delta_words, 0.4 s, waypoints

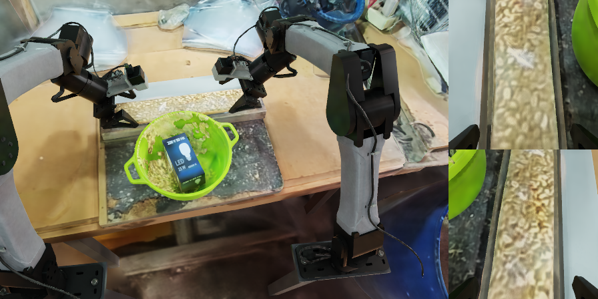R 44 650 519, -67 73 -12, -28 -9 96, 88. L -197 654 467, 60 80 10, 18 -1 -98, 88. Camera 736, 4 88 48, 100 -5 0

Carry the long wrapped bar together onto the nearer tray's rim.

R right 9 down 4 away 3 tipnear 4 cw 4 tipright 1 close 1 L left 2 up 1 near 1 ccw 1 tipleft 1 open 1
